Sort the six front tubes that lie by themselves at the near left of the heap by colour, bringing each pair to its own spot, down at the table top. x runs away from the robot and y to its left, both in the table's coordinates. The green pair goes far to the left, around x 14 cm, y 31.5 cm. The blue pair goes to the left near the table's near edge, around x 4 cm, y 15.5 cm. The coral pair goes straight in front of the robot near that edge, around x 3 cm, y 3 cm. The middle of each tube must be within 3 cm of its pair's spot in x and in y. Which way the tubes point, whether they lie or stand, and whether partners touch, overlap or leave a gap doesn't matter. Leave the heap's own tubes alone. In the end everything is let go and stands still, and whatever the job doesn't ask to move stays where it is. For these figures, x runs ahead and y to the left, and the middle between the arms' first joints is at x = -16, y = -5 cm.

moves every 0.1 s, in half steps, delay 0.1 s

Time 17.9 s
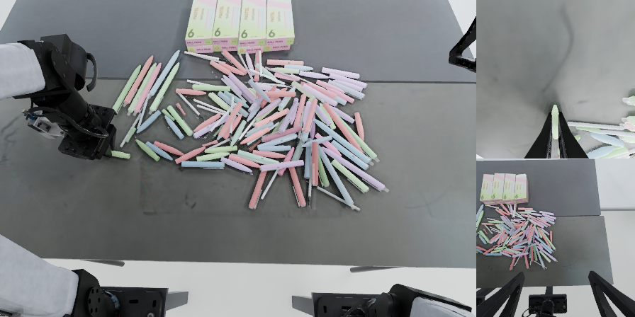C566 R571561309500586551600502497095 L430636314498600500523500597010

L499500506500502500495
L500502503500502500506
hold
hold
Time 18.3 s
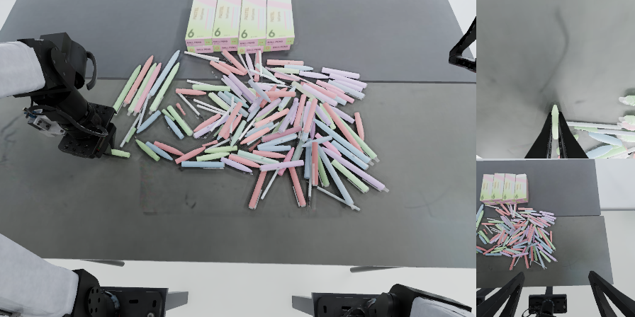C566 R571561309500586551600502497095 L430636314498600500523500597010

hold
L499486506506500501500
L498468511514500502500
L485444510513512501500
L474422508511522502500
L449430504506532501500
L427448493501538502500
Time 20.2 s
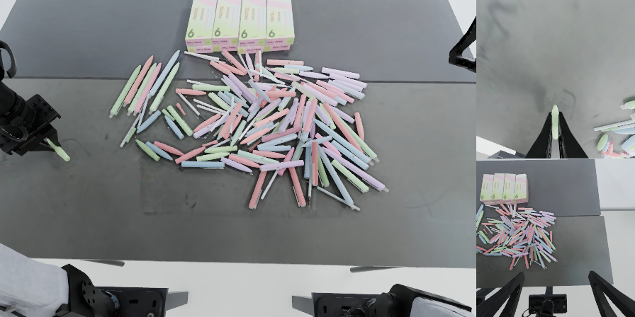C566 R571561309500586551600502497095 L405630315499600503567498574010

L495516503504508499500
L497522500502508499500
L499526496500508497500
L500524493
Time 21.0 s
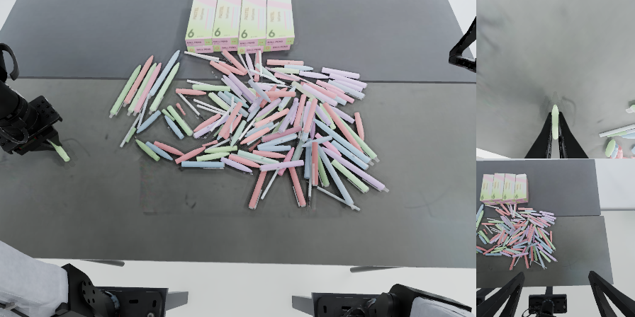C566 R571561309500586551600502497095 L404632317498600505573498569010

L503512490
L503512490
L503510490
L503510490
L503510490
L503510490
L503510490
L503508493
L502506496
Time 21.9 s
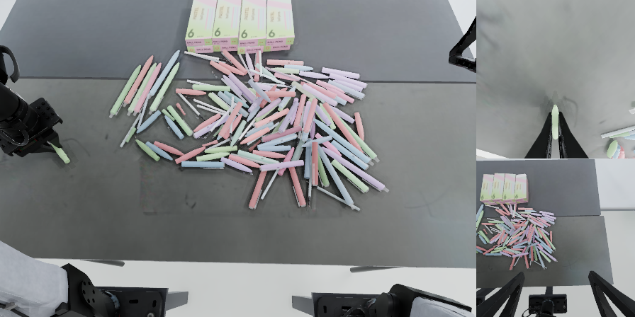C566 R571561309500586551600502497095 L404633315499600504572498569010

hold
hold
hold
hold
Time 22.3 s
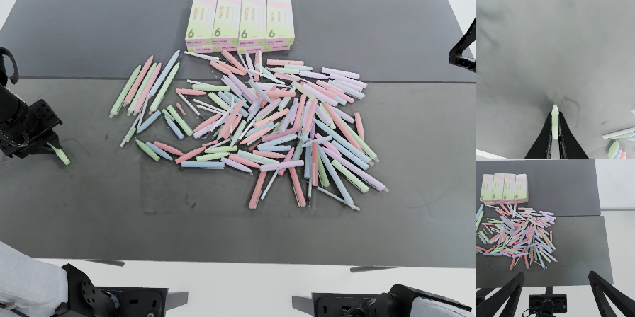C566 R571561309500586551600502497095 L404633315499600504572498569010

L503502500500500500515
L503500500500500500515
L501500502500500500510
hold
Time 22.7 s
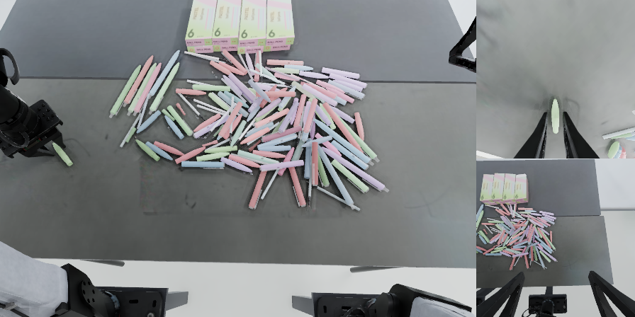C566 R571561309500586551600502497095 L404634315499600504572498569024

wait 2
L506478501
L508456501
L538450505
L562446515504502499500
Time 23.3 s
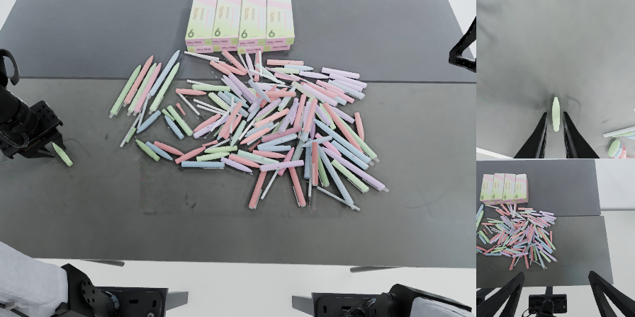C566 R571561309500586551600502497095 L405633314500600502572498569024

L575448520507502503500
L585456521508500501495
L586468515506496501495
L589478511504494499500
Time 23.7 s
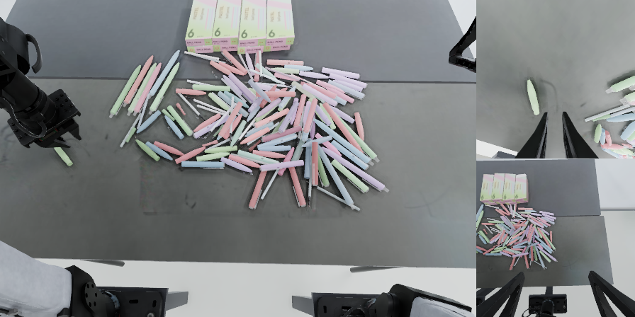C566 R571561309500586551600502497095 L418628318500600505576497565020

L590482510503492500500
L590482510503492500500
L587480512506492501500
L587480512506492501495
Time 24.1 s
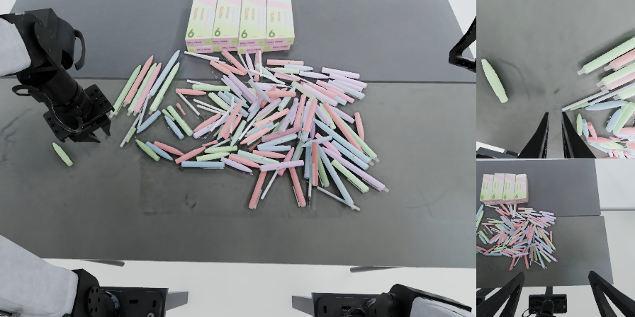C566 R571561309500586551600502497095 L433628321500600504577497564020

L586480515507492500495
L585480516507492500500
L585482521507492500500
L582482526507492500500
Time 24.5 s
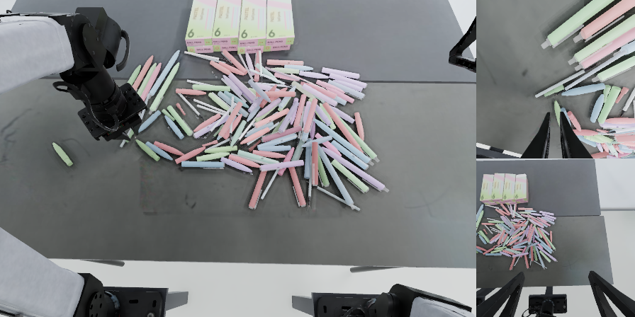C566 R571561309500586551600502497095 L447628321501600504578497563015

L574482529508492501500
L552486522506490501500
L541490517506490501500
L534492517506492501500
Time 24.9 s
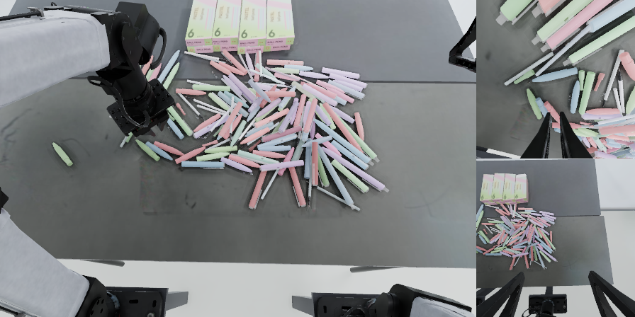C566 R571561309500586551600502497095 L457628323501600506578495563015

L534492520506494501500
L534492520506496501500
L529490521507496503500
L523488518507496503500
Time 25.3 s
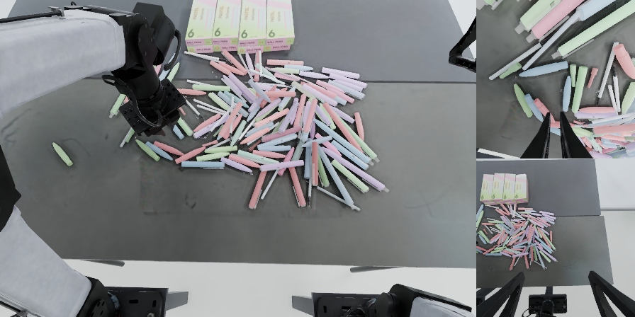C566 R571561309500586551600502497095 L462629324501600506577495563015

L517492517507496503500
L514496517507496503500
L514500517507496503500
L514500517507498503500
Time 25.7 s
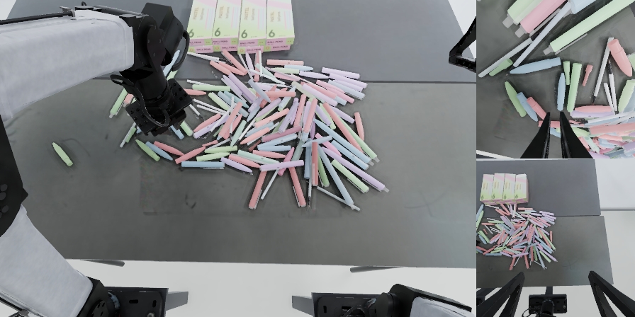C566 R571561309500586551600502497095 L464629325501600506577495563015

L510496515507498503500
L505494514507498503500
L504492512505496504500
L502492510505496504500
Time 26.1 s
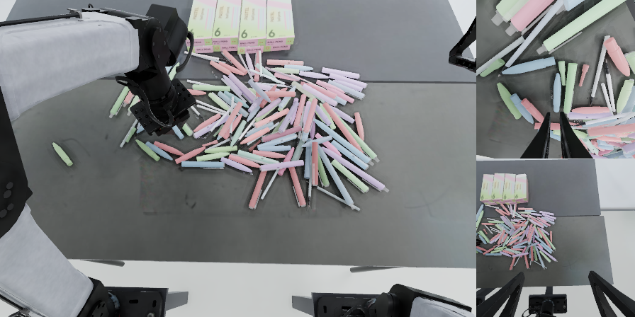C566 R571561309500586551600502497095 L465630325502600508577494563015

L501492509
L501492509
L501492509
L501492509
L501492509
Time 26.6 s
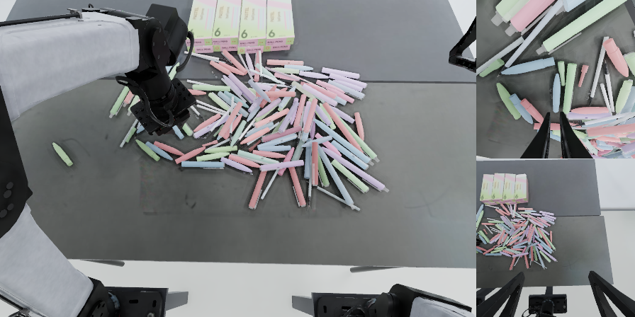C566 R571561309500586551600502497095 L465630326501600508577494563015

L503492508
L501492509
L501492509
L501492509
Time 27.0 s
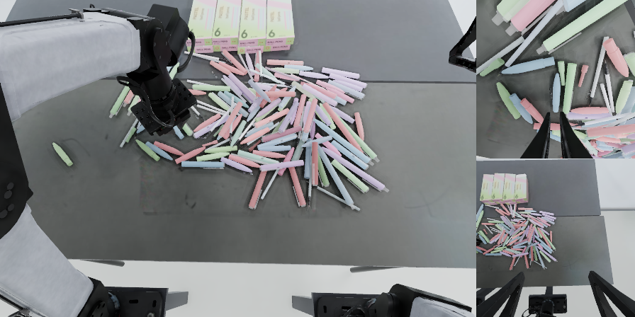C566 R571561309500586551600502497095 L465630326501600508577494564015

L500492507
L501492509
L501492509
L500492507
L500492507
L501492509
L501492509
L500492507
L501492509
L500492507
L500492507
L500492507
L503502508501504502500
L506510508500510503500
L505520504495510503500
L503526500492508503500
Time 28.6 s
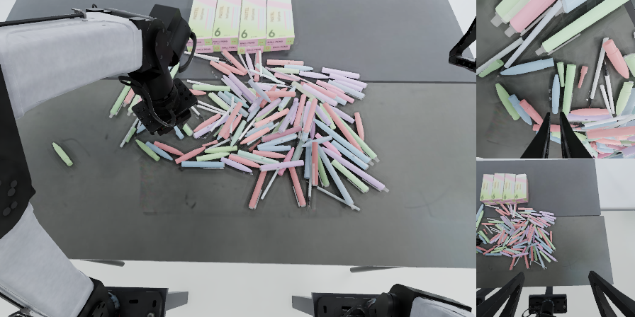C566 R571561309500586551600502497095 L466631326500600507578496563015

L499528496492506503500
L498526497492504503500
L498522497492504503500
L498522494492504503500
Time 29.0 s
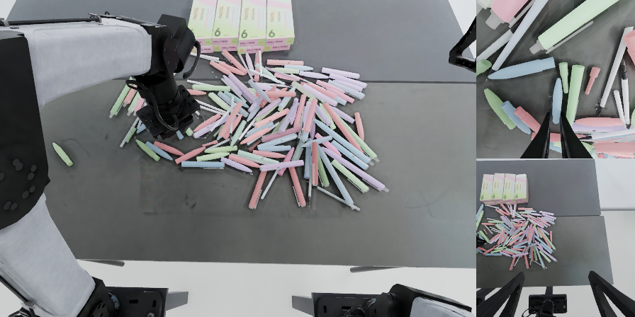C566 R571561309500586551600502497095 L466636325499600502578500563015

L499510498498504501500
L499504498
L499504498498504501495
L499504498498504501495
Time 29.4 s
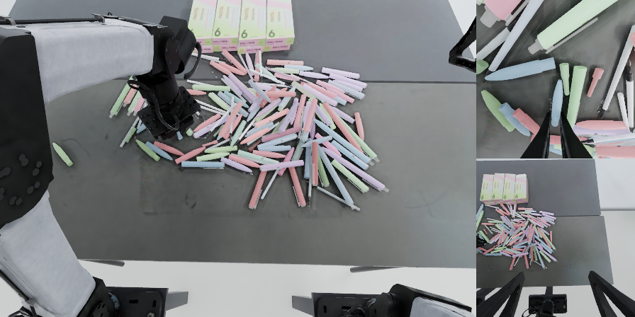C566 R571561309500586551600502497095 L466636325499600502578500563012

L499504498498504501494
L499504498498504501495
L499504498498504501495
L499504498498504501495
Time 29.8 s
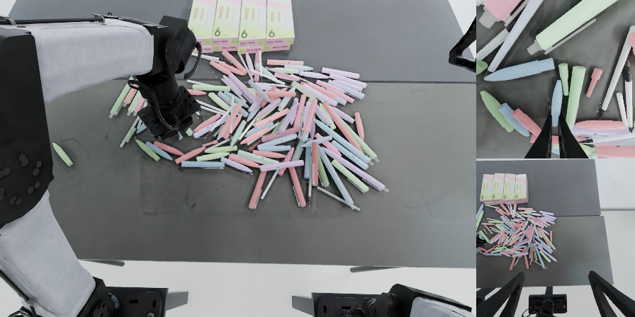C566 R571561309500586551600502497095 L466636325499600502578500563010

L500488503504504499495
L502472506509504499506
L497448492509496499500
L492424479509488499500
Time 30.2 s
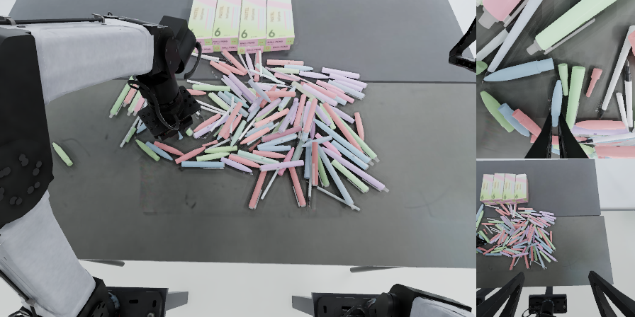C566 R571561309500586551600502497095 L466635326499600503578499562010

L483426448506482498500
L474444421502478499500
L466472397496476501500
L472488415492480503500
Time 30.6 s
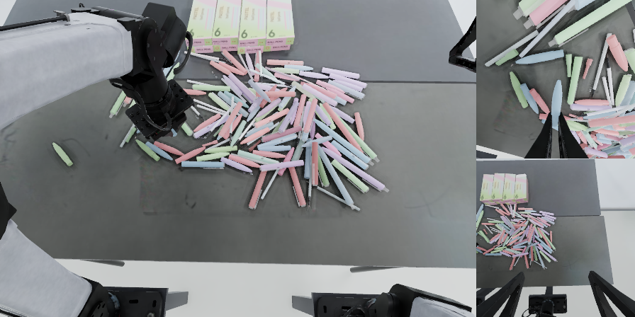C566 R571561309500586551600502497095 L464626318500600507573495568010

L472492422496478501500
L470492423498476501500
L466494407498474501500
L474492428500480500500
